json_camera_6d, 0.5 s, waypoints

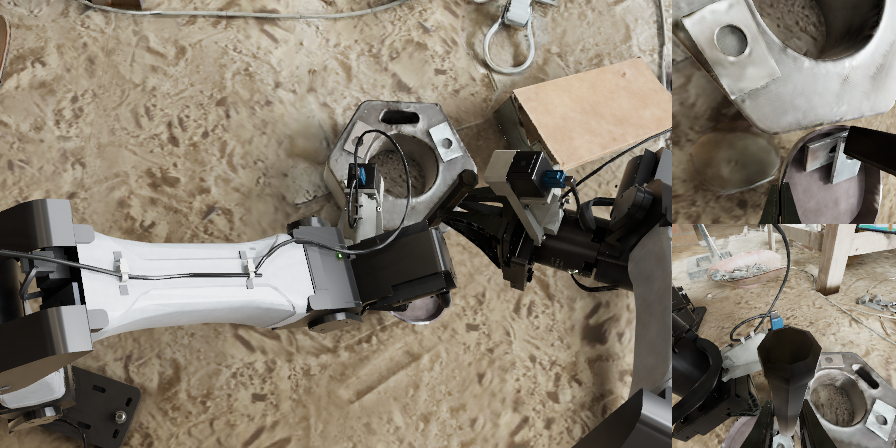R 115 -16 728, -89 -28 36, 41 -84 36, 20. L 39 49 829, 20 -5 98, 98 3 -20, 4. Camera 851, 12 -30 -95
{"right": {"position": [0.115, -0.016, 0.728], "rotation": [-0.199, -0.464, -0.863, 0.408, -0.840, 0.357], "gripper": 0.020}, "left": {"position": [0.039, 0.049, 0.829], "rotation": [0.019, -0.998, -0.057, 0.980, 0.030, -0.197], "gripper": 0.004}}

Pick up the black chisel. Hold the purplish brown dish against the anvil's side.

{"right": {"position": [0.113, -0.014, 0.709], "rotation": [-0.225, -0.417, -0.880, 0.426, -0.855, 0.296], "gripper": 0.000}, "left": {"position": [0.039, 0.051, 0.828], "rotation": [0.016, -0.998, -0.058, 0.979, 0.028, -0.202], "gripper": 0.000}}
